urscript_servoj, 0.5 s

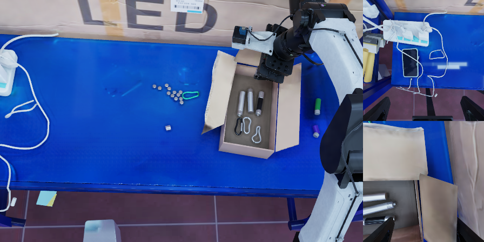R joints 0 121 103 -59 -13 -75, 461 -268 90, 22 23 -95, 95 -26 15, 78. L joints 12 77 97 -84 5 11, 274 353 296, 44 0 -90, 0 -100 0, 95. Camera 0 -1 853, 37 -9 -92, -3 -100 8
servoj([0.0029, 2.1091, 1.7917, -1.0263, -0.2277, -1.3026]) # right
rq_move(44) # right
servoj([0.2176, 1.3487, 1.6906, -1.4672, 0.0954, 0.1865]) # left
rq_move(0) # left

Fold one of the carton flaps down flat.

servoj([-0.0183, 2.0028, 1.6642, -1.1304, -0.3489, -1.2703]) # right
rq_move(43) # right
